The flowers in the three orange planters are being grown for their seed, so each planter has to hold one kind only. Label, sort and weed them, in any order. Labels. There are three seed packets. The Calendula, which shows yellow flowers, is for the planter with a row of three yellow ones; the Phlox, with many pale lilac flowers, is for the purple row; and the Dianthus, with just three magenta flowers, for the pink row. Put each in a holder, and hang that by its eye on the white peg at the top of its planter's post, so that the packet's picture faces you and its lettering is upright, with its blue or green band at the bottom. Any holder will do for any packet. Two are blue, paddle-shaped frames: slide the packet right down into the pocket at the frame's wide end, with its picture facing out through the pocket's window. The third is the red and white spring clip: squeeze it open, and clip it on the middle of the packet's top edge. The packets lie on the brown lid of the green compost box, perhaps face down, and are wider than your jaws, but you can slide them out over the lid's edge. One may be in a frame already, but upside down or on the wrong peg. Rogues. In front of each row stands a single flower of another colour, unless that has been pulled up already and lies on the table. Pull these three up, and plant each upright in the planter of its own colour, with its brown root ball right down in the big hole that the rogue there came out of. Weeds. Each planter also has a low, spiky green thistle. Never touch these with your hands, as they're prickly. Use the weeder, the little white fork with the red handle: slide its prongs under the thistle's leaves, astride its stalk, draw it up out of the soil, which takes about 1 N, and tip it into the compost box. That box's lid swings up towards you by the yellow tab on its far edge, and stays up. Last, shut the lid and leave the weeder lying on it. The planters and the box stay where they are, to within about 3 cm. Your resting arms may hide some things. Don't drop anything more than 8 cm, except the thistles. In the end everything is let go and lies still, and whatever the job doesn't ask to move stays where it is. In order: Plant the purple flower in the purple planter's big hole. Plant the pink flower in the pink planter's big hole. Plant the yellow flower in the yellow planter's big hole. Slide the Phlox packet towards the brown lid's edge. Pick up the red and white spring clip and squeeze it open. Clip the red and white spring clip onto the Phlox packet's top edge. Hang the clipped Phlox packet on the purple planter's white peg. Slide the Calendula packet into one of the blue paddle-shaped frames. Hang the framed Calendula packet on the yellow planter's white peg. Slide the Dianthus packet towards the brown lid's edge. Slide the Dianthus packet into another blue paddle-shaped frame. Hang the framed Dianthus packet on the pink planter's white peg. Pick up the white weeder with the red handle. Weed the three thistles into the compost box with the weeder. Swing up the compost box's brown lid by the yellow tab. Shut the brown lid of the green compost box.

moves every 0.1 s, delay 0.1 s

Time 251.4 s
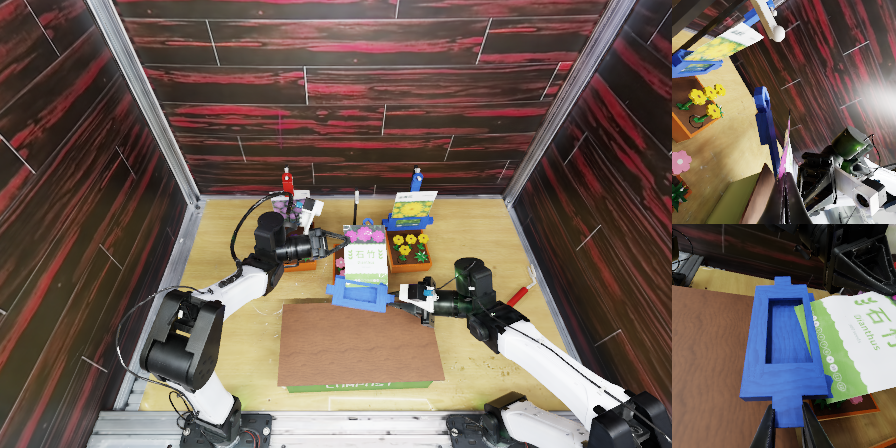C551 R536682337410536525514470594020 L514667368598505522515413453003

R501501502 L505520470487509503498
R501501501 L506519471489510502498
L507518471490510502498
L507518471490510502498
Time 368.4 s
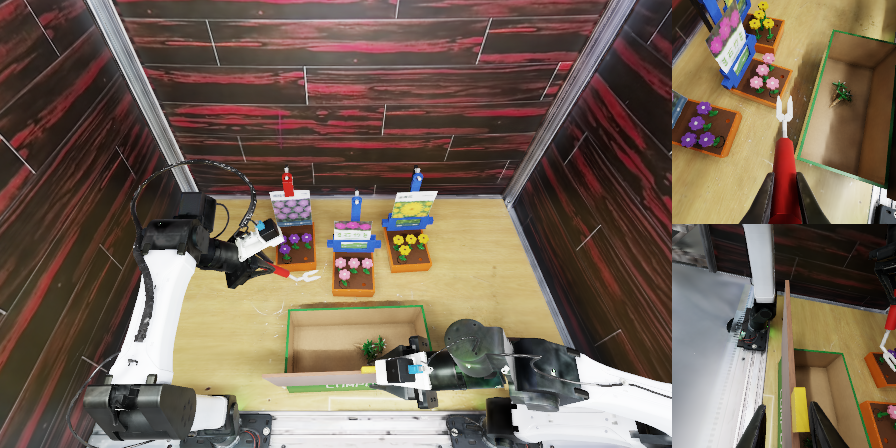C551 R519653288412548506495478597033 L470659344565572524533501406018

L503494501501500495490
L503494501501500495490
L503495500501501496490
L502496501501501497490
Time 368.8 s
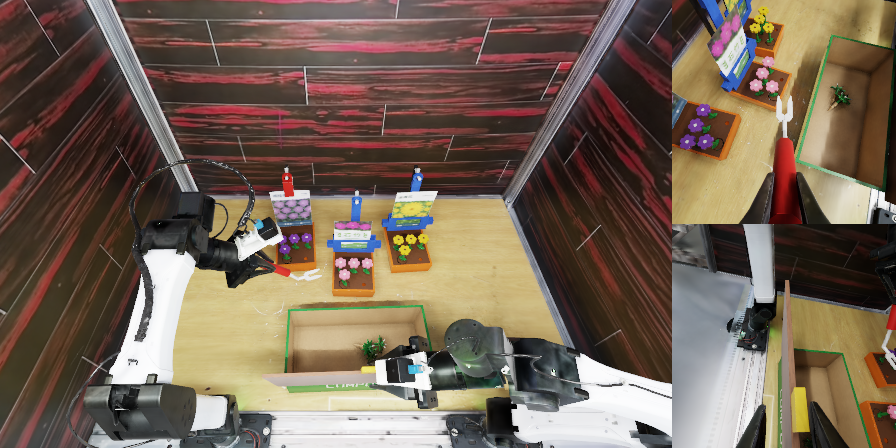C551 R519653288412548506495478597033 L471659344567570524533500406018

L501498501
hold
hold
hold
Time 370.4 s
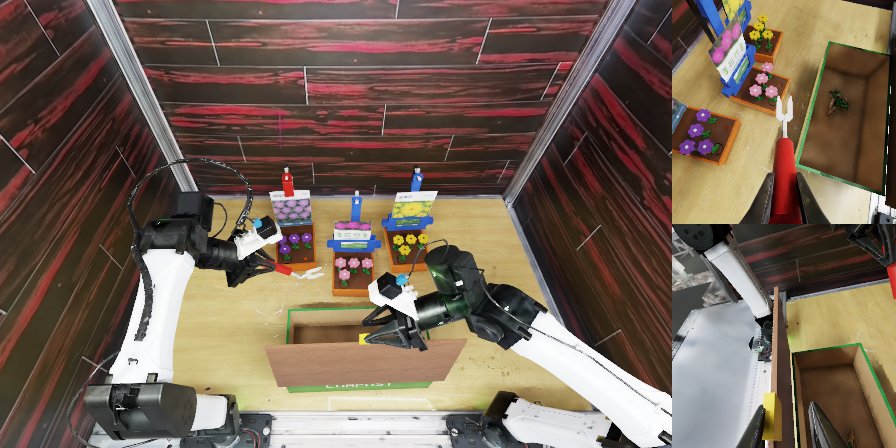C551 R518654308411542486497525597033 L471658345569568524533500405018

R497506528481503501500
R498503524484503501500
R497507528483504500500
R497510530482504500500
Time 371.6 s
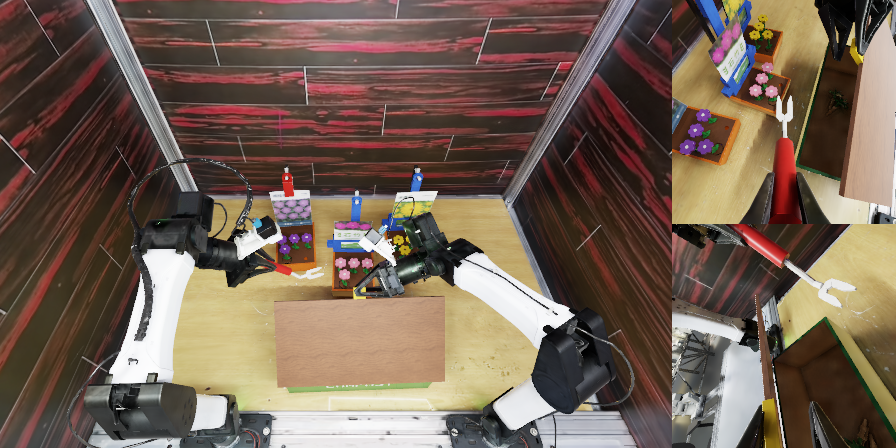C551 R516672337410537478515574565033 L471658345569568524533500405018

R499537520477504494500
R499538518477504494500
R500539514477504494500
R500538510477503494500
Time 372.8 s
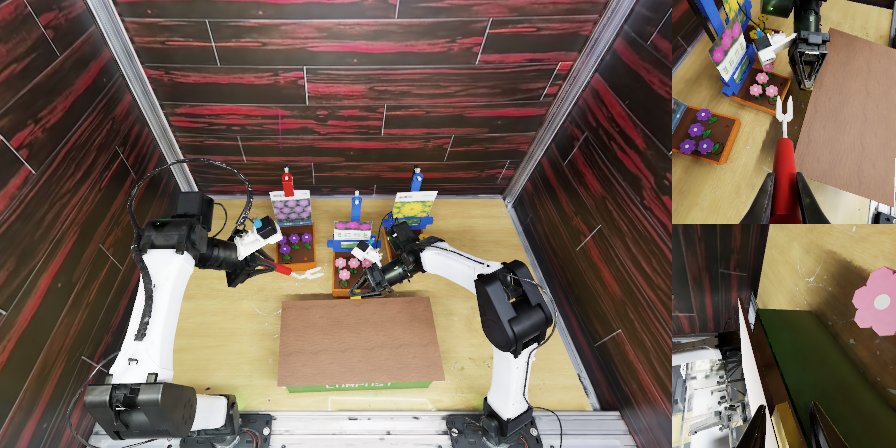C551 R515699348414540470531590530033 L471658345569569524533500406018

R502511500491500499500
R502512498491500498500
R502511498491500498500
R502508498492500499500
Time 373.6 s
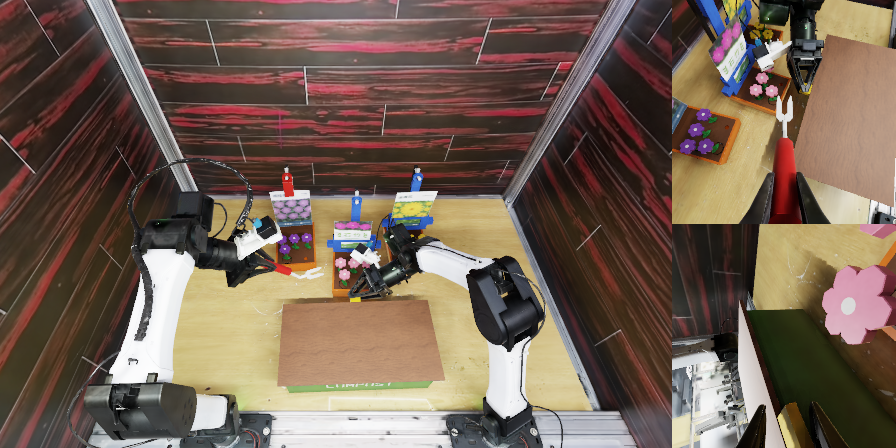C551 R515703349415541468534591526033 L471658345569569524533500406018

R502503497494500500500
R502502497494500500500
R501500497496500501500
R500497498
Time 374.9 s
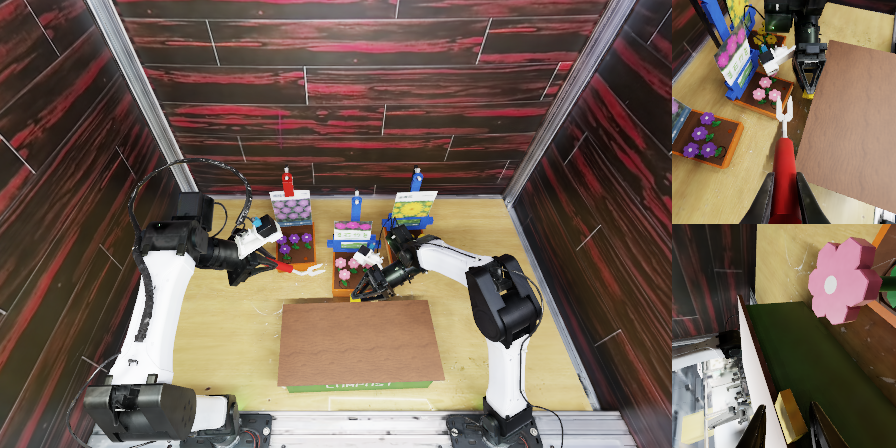C551 R518703348415539465534592519033 L472658346571565526534501406018

R531492504501498496500 L534497483512507476490
R532497504502499492500 L539498478512510475490
R524502500502498492500 L532495484509510480490
R525504504505502487500 L530497483508512481490
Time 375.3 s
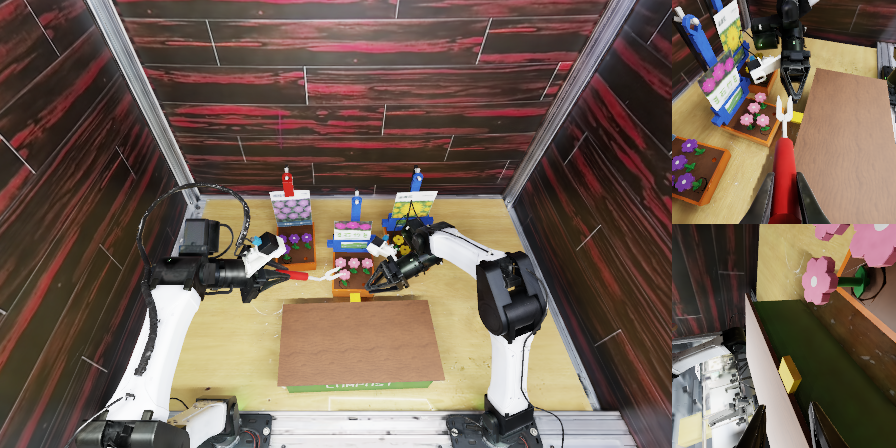C551 R527698352415541467536591521033 L482662339585546527530501405018

R528504509509506484500 L529498481509514480490
R532499513513510481500 L530505474508516480490
R536491515516513480500 L528505473508517480490
R536486512518515480500 L524500477508515482490
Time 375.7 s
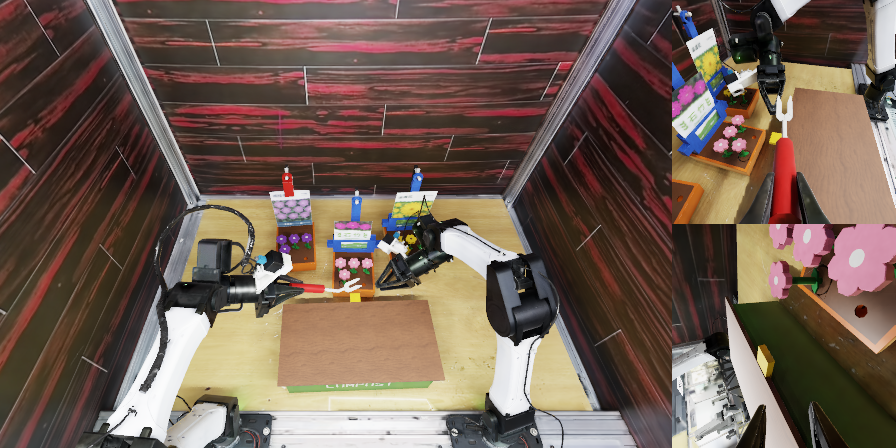C551 R534699355419552475547585523033 L488666335592533520521500402018

R536488510518516480500 L522500479507514483490
R538490507516517480500 L519500480507513485490
R540491507516518479500 L518501481506512487490
R543491506516518479500 L515504482506511489490
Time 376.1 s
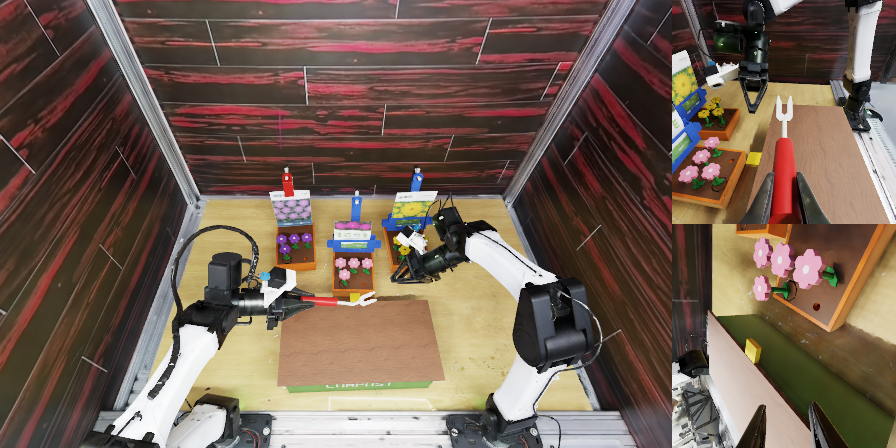C551 R544694356426567495564572527033 L494670329598519510510501401018

R546490503517518479500 L514507482506510490490
R549490502517518479500 L510513484506508492490
R551490501517518479500 L508517486506506494490
R552490500517518478500 L506520489505505496490
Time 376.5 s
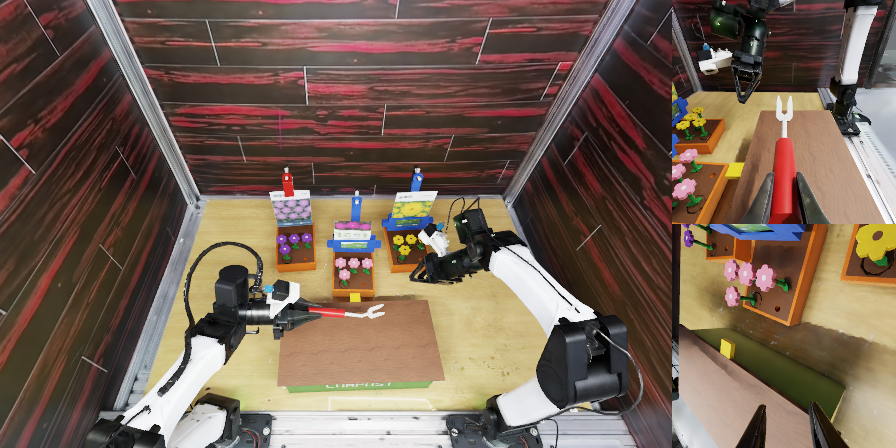C551 R556690355440578516579556526033 L497675325599511504503501400018

R552490499517517478500 L505523490504504498490
R553490497517517477500 L503523491503503499490
R553489496517518477500 L503522491501503499490
R552487495517517477500 L502523491500503499490
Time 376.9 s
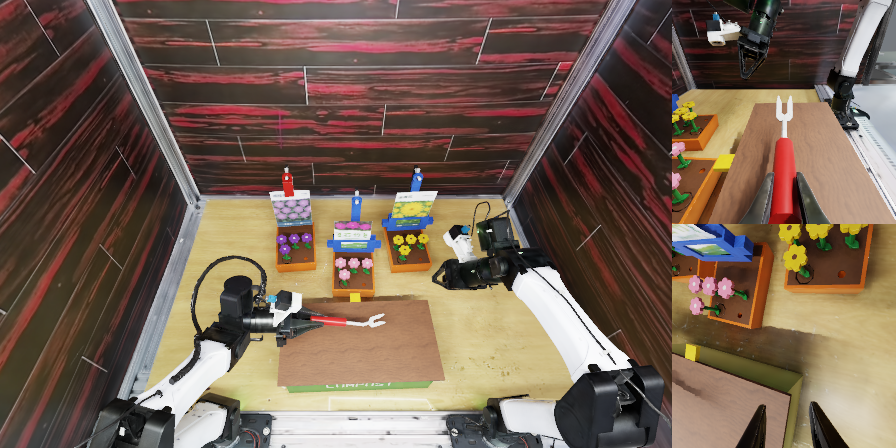C551 R570686352458583536591537520033 L498683324600510502502501400018

R551485495517517478500 L502524491500503500490
R539488499514513483500 L502516492
R535488499514511484500 L502511492502503499490
R531488499514510486500 L502508492503503499490
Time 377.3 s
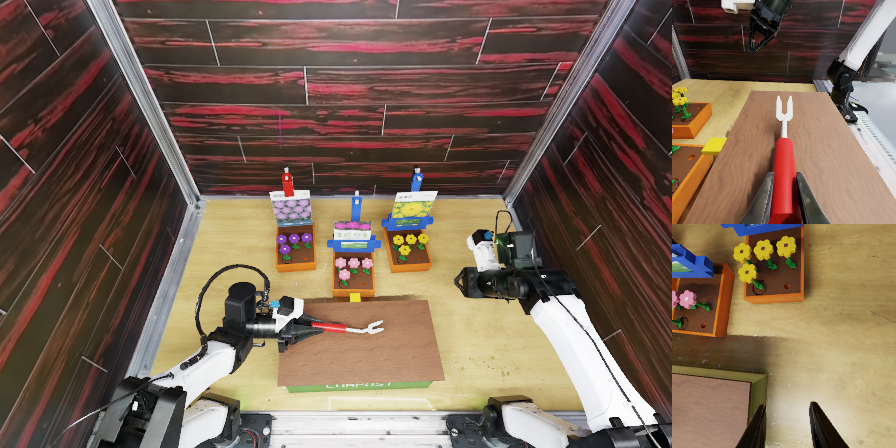C551 R581682348477583551597520511033 L498690323599511501502497400018

R530487498514509486500 L502510492502503499490
R526486499513508488500 L502508492502502499490
R523488501513507489500 L502505492503502499490
R521491501511506491500 L502503491503502499490
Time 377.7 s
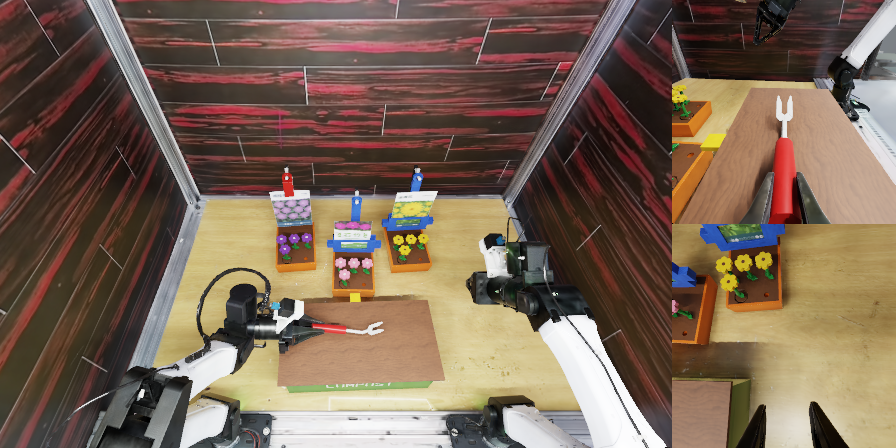C551 R587679346487580559599511507033 L498692323599511501501498400018

R520492501510505491500 L502502492502502499490
R518490502510505492500 L502502492
R517490502510505492500 L501503492
R516491502510505493500 L501502494
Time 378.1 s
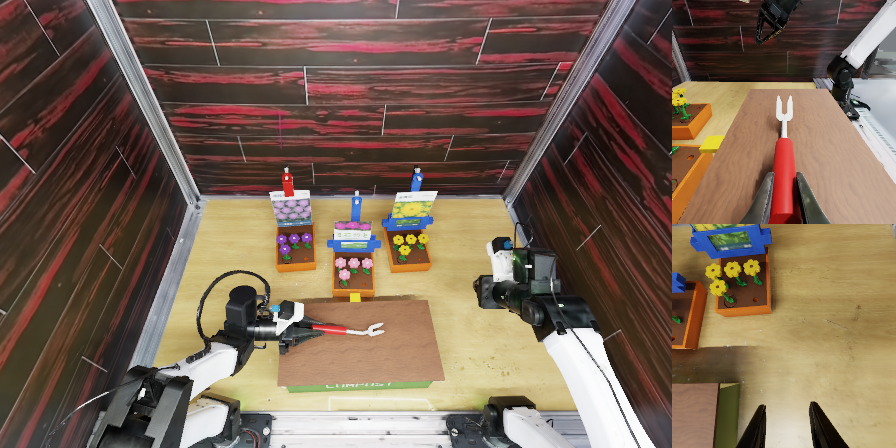C551 R590678344492577564600506504033 L498692322600510501501500400018

R517490502510505493500 L501501496
R514491503509504493500 L501500497
R512492504508504494500
R510494505506503495500
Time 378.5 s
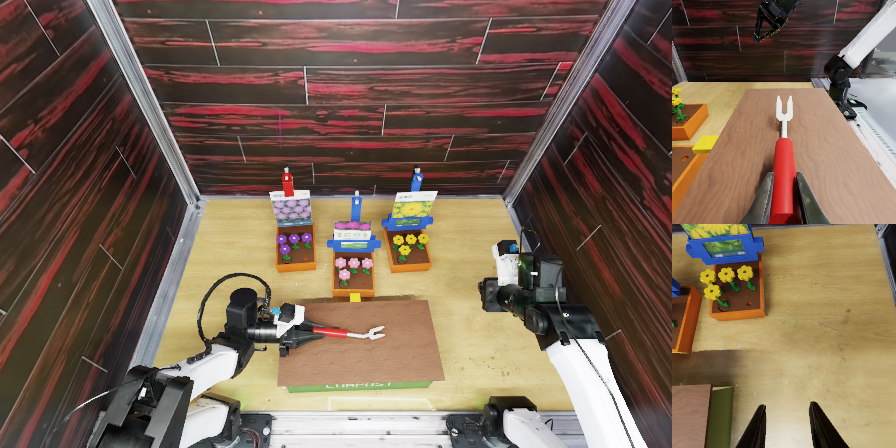C551 R592677343495574567600504503033 L499693321600510500500500400018

R509494506506503495500
R508494506506503495500
R508494506506503495500
R506495504505502496500
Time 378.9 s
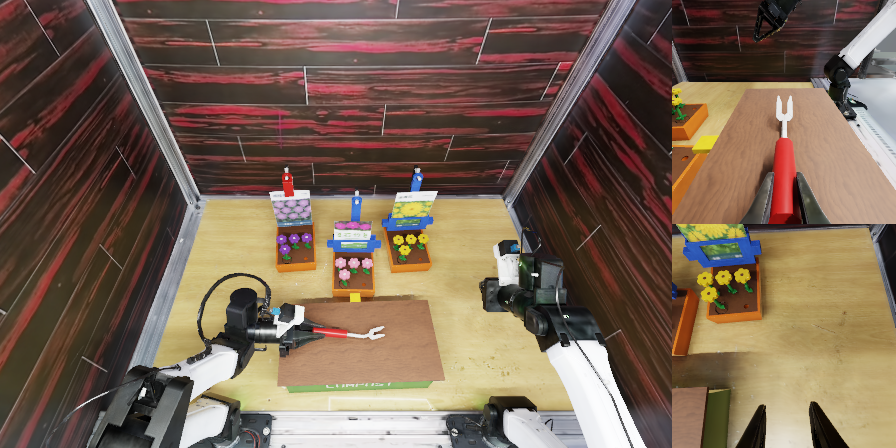C551 R593677344497573568600503502033 L499693321600510500500500400018

R505495503503502497500
R502497502
hold
hold
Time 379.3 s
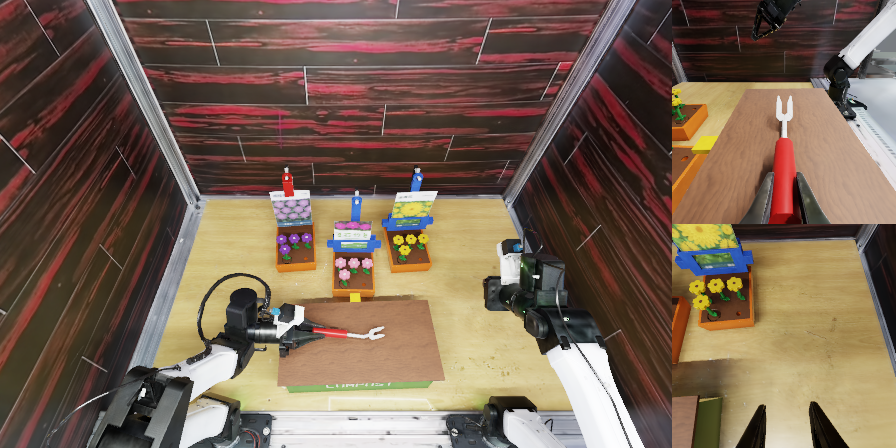C551 R595676345501571571600499499033 L499693321600510500500500400018

hold
hold
hold
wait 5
L500500500500500500527
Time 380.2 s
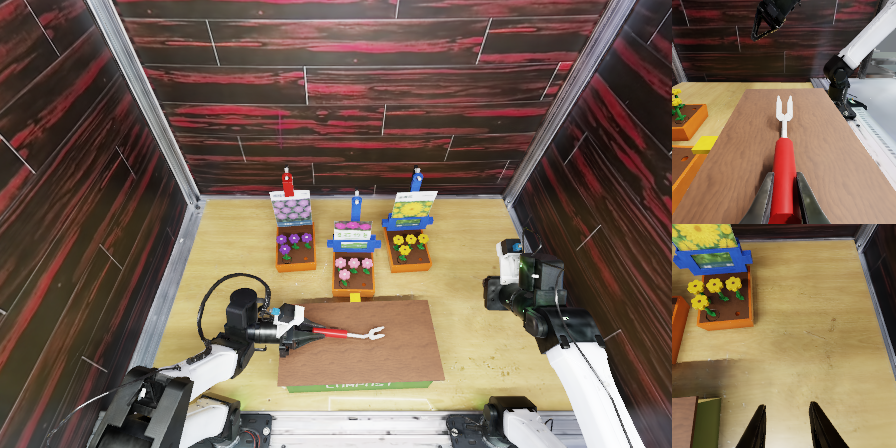C551 R595676345501571571600499499033 L499693321600510500500500400018

L500500500500500500527
L500500500500500500519
hold
hold
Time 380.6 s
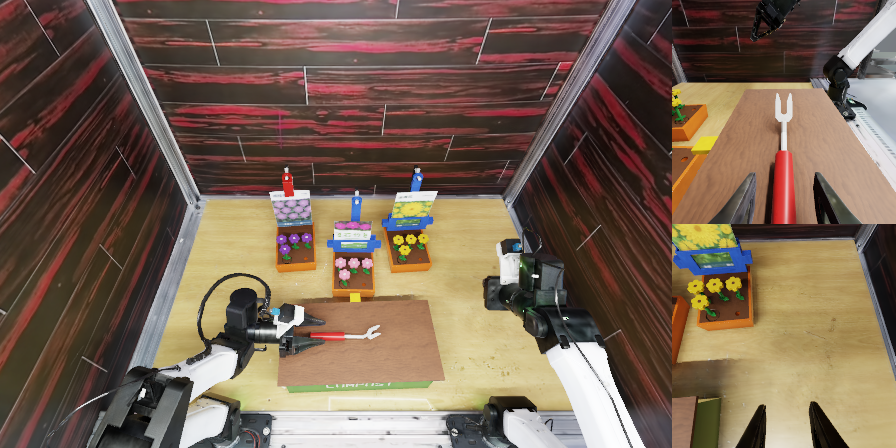C551 R595676345501571571600499499033 L499693321600509500500500400043

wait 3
L497502496497502501500
L495503492494504501500
L490499490494504501500
L486492491495504500500
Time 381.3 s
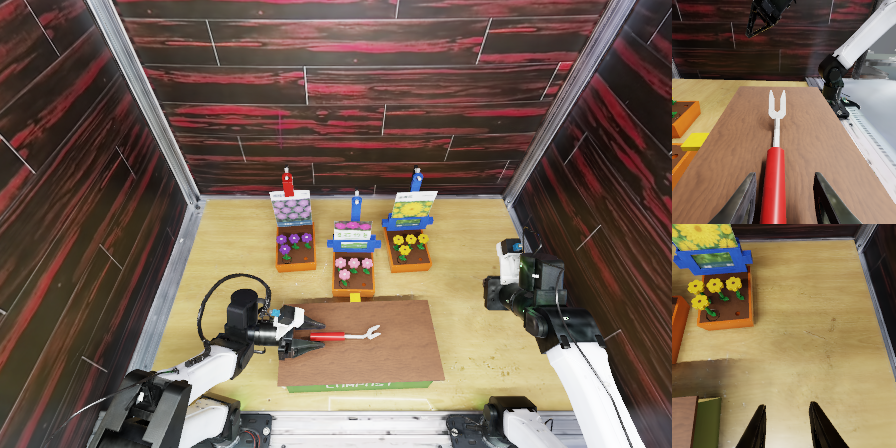C551 R595676345501571570600499499033 L498694319599510497497496400043

L485485497499501500500
L486483500501500499500
L487488501499498501500
L488491503498497502500
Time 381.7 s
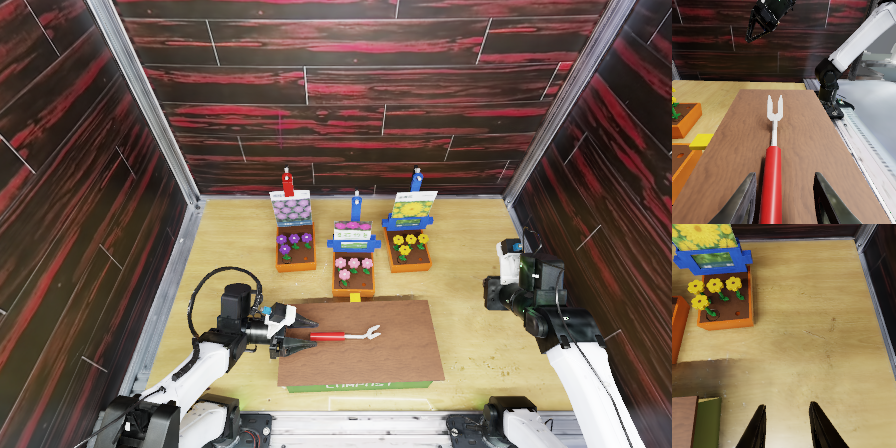C551 R595676345501571570600499499033 L494689319599510497497497400043

L485493507494492505500
L483495510492487508500
L480496514490482510500
L478497517490479511500
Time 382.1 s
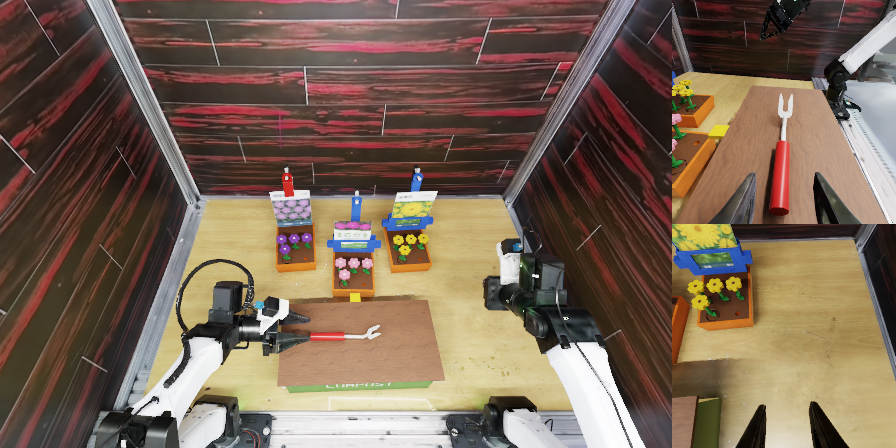C551 R595676345501571570600499499033 L490687321599515505506493400043

L476497519489476511500
L474498520489474510500
L473498520490473510500
L471498521490473510500
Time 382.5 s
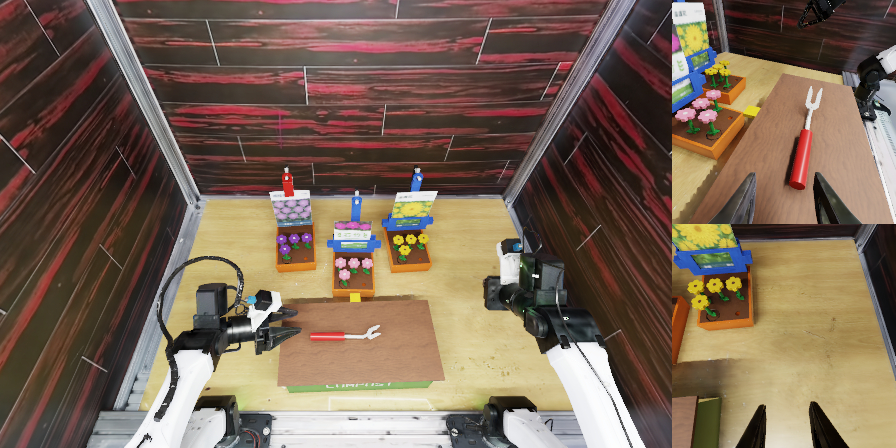C551 R595676345501571570600499499033 L483685325594524525528489405043

L470498520490473510500
L469498520490473510500
L468498518491472511500
L467498518491472511500
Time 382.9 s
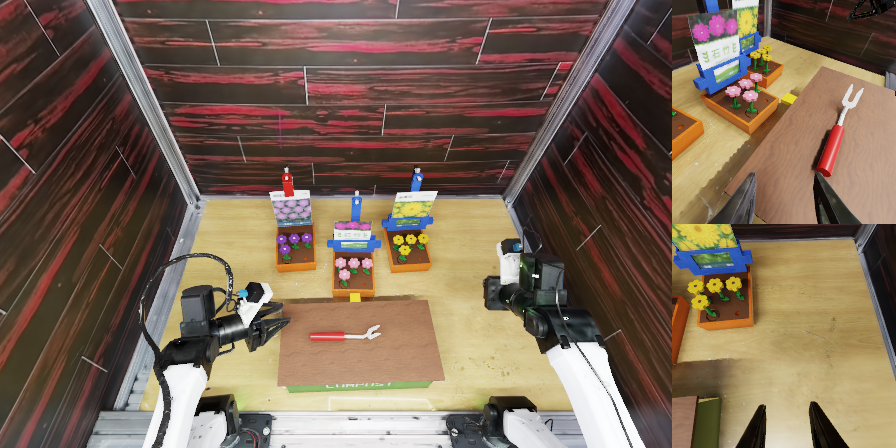C551 R595676345501571570600499499033 L475684330581536547554487417043

L465497518492472511500
L463496519492471511500
L462494518493471511500
L461493518494471512500
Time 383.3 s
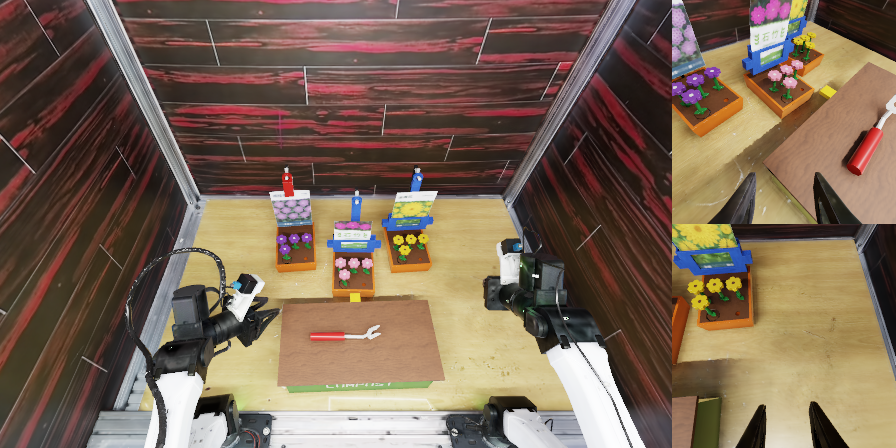C551 R595676345501571570600499499033 L467683334566545560572488431043

L460492517495471512500
L459491516495471512500
L459491514494471511500
L461491513493471510500
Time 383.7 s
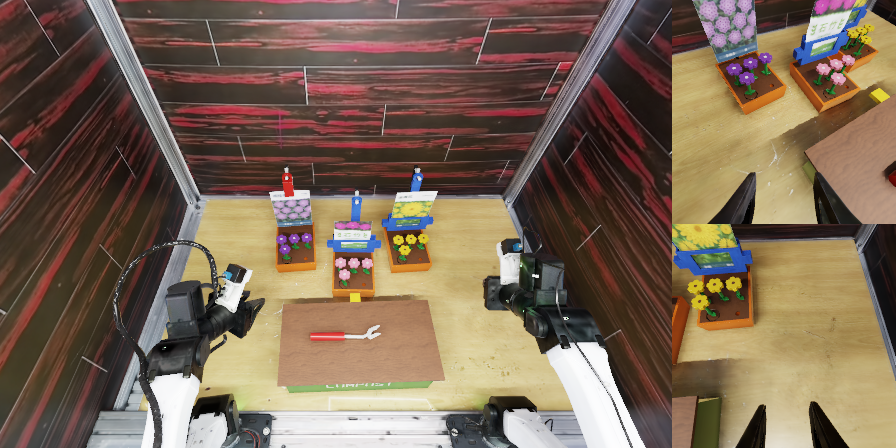C551 R595676345501571570600499499033 L456681339540555573589494455043

L470494510494478508500
L472492510494479506500
L472489511494478505500
L474484513494477504500
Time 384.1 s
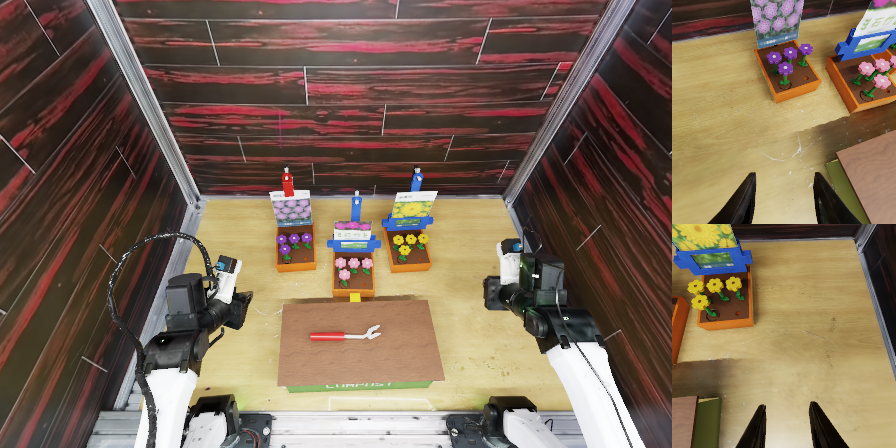C551 R595676345501571570600499499033 L450680341525562575596497471043

L475483514494477503500
L477488510494478503500
L479491507495480502500
L484494503497485502500
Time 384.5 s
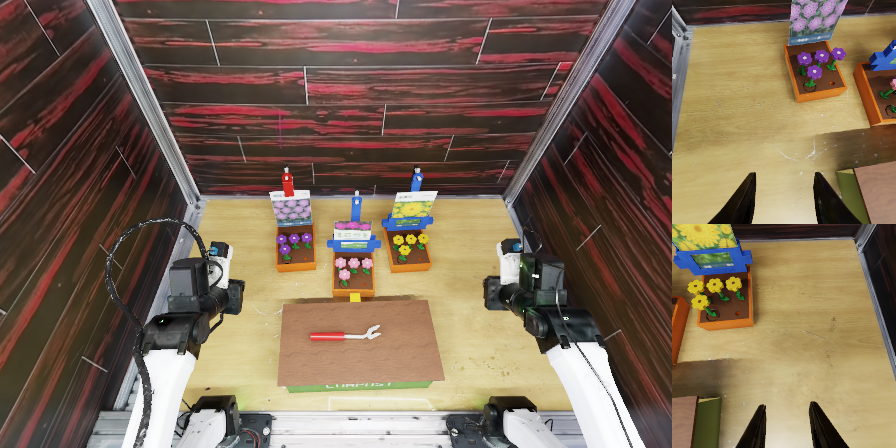C551 R595676345501571570600499499033 L446677345510568573599497489043

L487494502499490502500
L490492502500493502500
L492491502501495502500
L493491503502496502500
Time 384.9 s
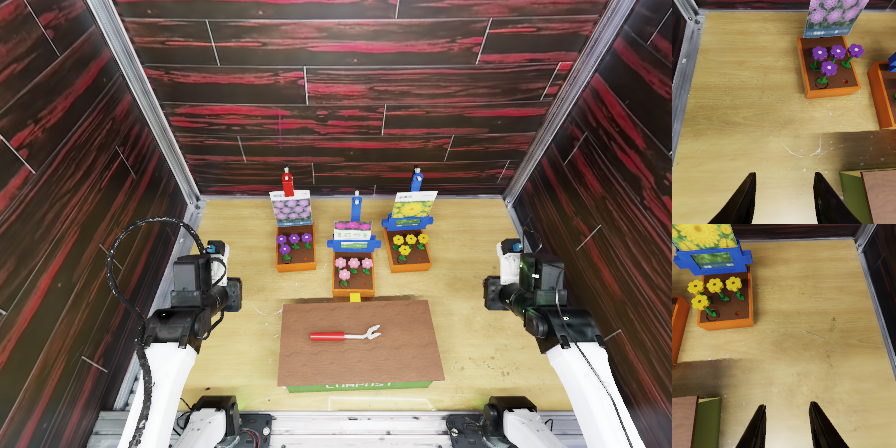C551 R595676345501571570600499499033 L444678345505571571600497497043

L494492503502497502500
L495492503502498502500
L497494502
L498498501
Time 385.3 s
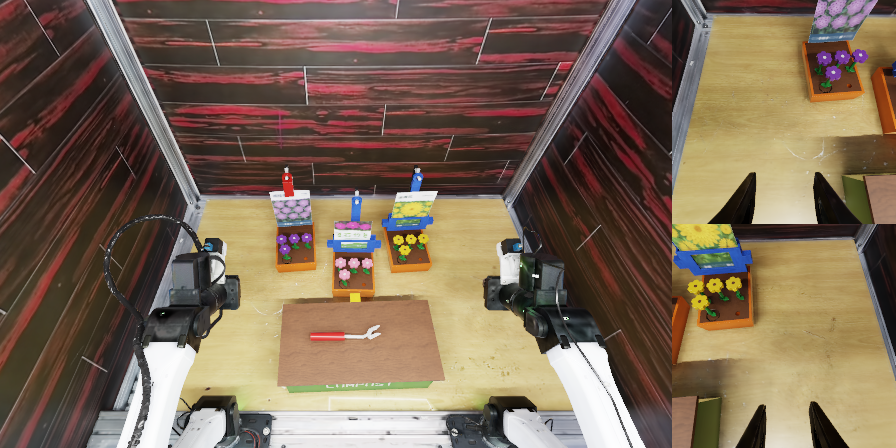C551 R595676345501571570600499499033 L443676345502569572600498499043

hold
hold
hold
hold
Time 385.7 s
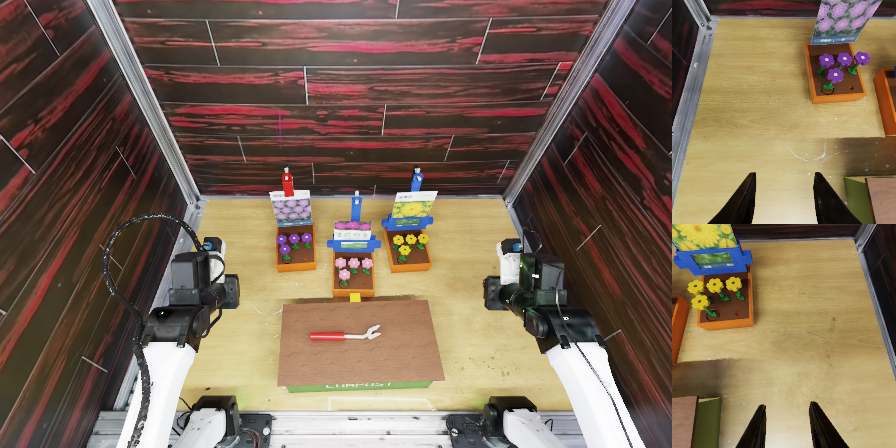C551 R595676345501571570600499499033 L442676345501569572600499499043

hold
hold
hold
hold
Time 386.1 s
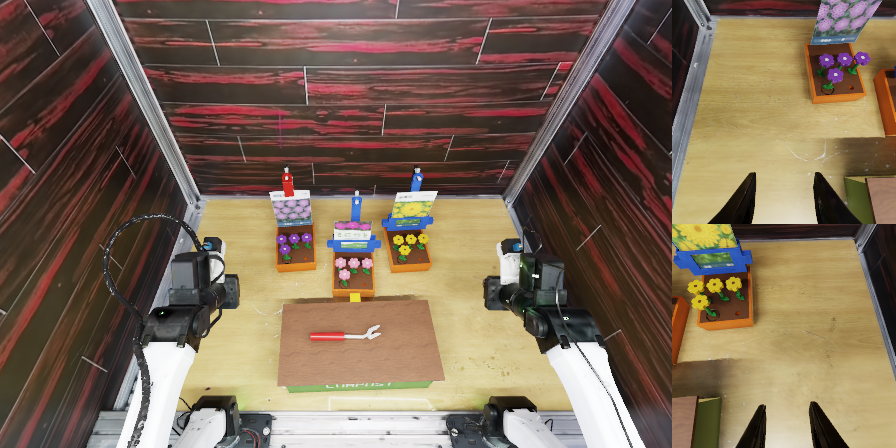C551 R595676345501571570600499499033 L442676345501569572600499499043

hold
hold
hold
hold
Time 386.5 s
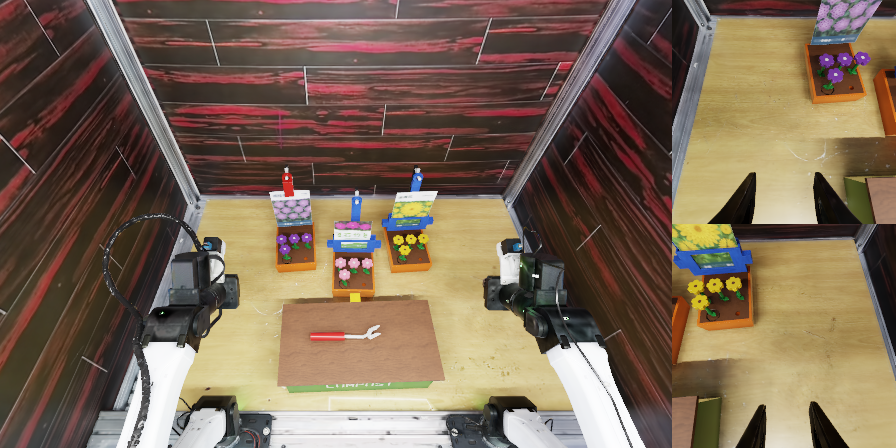C551 R595676345501571570600499499033 L442676345501569572600499499043

hold
hold
hold
hold
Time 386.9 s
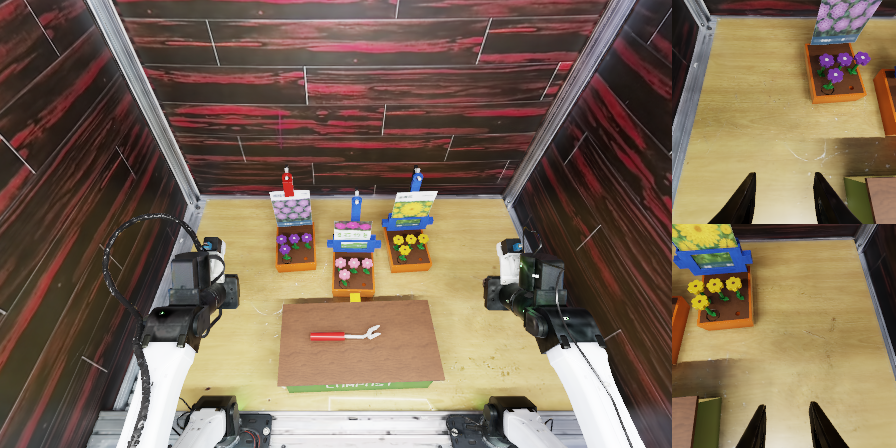C551 R595676345501571570600499499033 L442676345501569572600499499043

done
